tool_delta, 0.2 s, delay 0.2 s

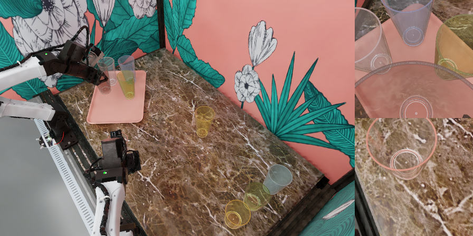R -205 755 413, -13 74 65, 98 1 19, 90. L -355 701 815, 40 72 57, 80 2 -59, 79. Camera 873, 0 78 63, 100 0 0

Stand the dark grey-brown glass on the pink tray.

R529484529504507495502 L494485540498501501483
